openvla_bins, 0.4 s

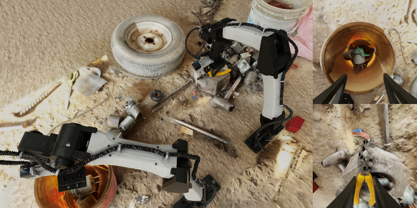R 272 -157 1025, 0 65 76, -43 -69 59, 37. L -250 195 608, -33 47 82, -24 -88 41, 79. Camera 895, 0 -53 -85

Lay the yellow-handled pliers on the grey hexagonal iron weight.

128 129 128 126 128 128 41 128 128 128 128 128 128 215
